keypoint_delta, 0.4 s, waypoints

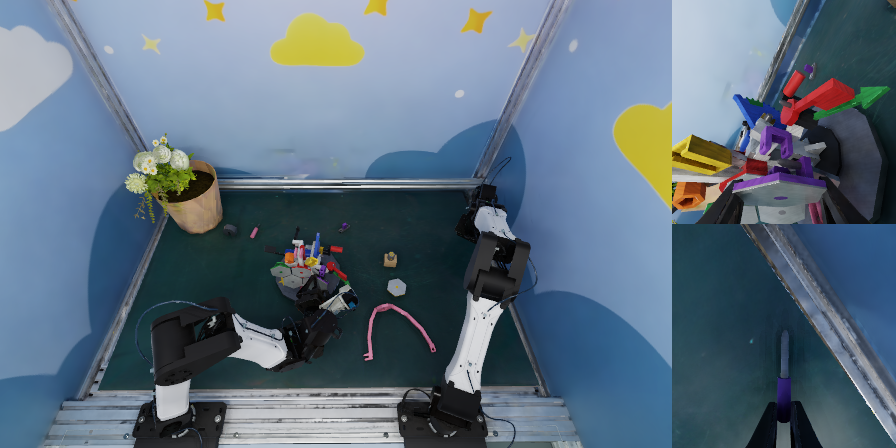R 453 850 646, 24 91 35, 82 0 -57, 8. L -44 773 422, 5 17 98, 47 86 -17, 53. Camera 889, 0 77 63, 100 0 0

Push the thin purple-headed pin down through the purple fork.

R437461453431495510412509516 L500500500481465507519536493
